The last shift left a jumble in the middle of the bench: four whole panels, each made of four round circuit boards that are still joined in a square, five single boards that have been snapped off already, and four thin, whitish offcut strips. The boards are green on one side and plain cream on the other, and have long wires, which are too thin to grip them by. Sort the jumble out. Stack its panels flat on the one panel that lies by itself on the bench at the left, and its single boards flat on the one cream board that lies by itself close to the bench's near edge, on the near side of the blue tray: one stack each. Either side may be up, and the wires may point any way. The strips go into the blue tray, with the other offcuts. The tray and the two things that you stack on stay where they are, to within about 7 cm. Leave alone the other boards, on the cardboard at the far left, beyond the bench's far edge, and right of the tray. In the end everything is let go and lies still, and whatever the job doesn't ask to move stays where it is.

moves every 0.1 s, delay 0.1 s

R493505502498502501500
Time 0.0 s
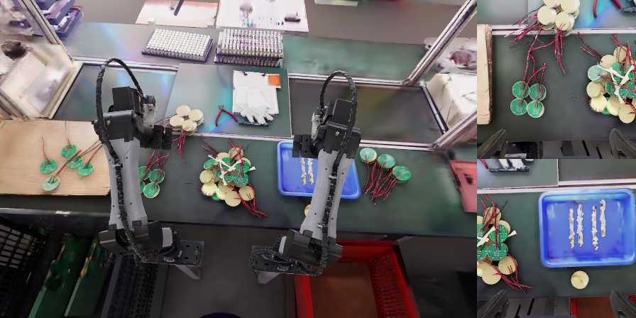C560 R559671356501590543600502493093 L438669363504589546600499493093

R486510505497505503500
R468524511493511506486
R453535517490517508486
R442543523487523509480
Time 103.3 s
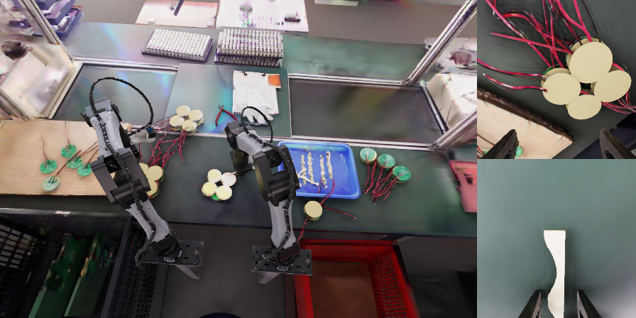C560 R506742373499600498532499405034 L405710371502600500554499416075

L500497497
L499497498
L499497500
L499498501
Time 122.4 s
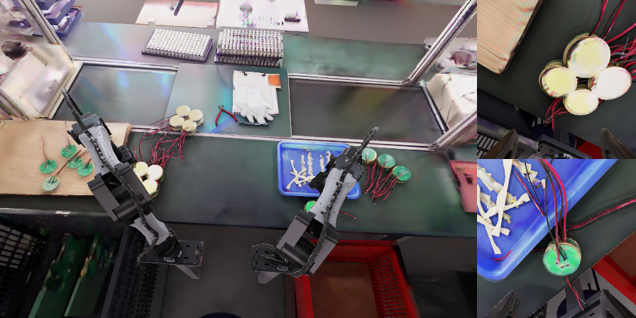C560 R577712334505599509566503425075 L401708355501600500584499554075

R490499485490500508500
R493503489492500506500
R495505493494500504500
R497505496496499503500
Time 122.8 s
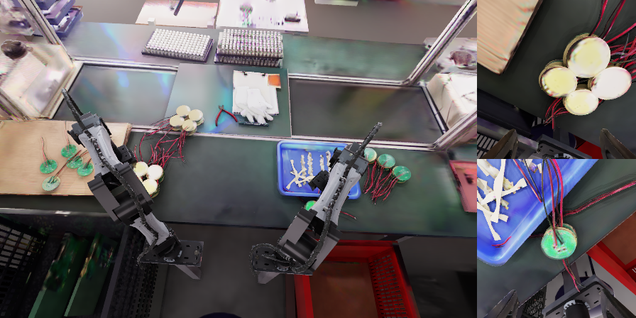C560 R575708331501600502566501425075 L401708355501600500584499554075

R499505497497499503500
R499505498497499502500
R499504499498500502500
R499503499
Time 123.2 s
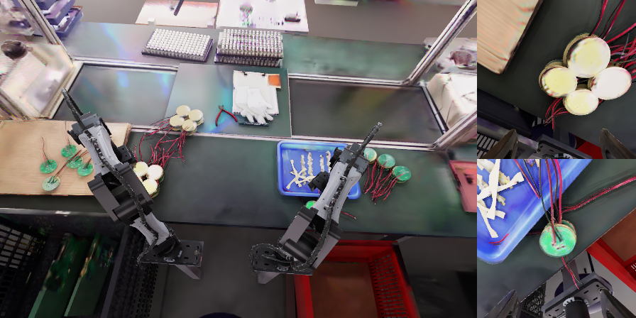C560 R575709331499600500566501425075 L401708355501600500584499554075

hold
hold
hold
hold
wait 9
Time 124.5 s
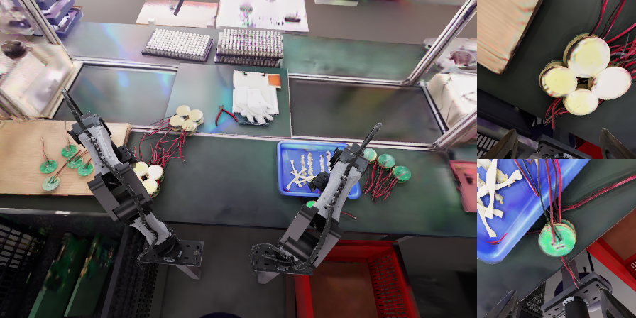C560 R575710330498600499566500425075 L401708355501600500584499554075

done
